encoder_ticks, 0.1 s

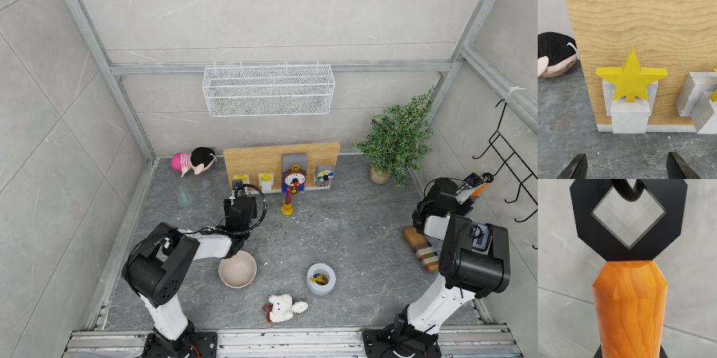R joints -21 101 48 45 48 8, 372 -584 186, 34 -94 -10, -94 -34 -2, 25. L joints -32 100 43 35 -33 -12, 432 150 122, 95 7 -31, 7 -100 1, 59. Camera -132 49 879, 65 0 -76, -1 -100 -1
1807,3195,2589,2557,2599,2135,25,1689,3188,2538,2452,1668,1908,59

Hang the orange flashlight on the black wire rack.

1807,3200,2588,2559,2597,2128,46,1689,3188,2538,2452,1668,1908,59
